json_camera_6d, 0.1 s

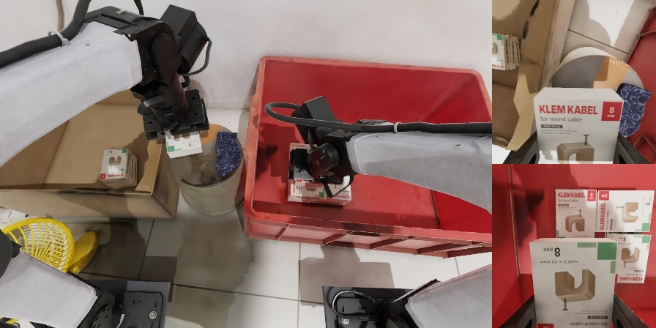R 150 17 628, 3 16 99, 100 7 -4, 65. L -129 -65 534, -3 29 96, 97 -21 9, 65. Camera 730, 0 -43 -90
{"right": {"position": [0.150, 0.017, 0.628], "rotation": [0.071, -0.985, 0.159, 0.997, 0.066, -0.038], "gripper": 0.065}, "left": {"position": [-0.129, -0.065, 0.534], "rotation": [-0.227, -0.934, 0.277, 0.973, -0.208, 0.095], "gripper": 0.065}}

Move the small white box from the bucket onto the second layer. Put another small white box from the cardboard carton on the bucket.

{"right": {"position": [0.152, 0.025, 0.645], "rotation": [0.084, -0.983, 0.163, 0.996, 0.080, -0.032], "gripper": 0.054}, "left": {"position": [-0.123, -0.062, 0.545], "rotation": [-0.235, -0.936, 0.262, 0.971, -0.216, 0.099], "gripper": 0.053}}
